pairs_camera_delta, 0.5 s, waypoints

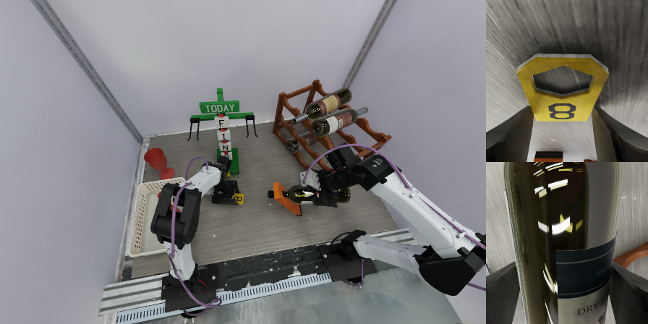R 274 119 693, -43 41 80, -1 -89 45, 74. L -37 166 856, 16 56 81, 7 -83 56, 51. Camera 824, -1 -54 -84

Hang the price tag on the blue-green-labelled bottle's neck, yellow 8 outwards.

R: position x=+0 y=+0 z=+0 rotation rx=+0.0 ry=-0.1 rz=+0.0 grip=-5 | L: position x=+6 y=-36 z=-46 rotation rx=+10.1 ry=+13.3 rz=+8.7 grip=-7
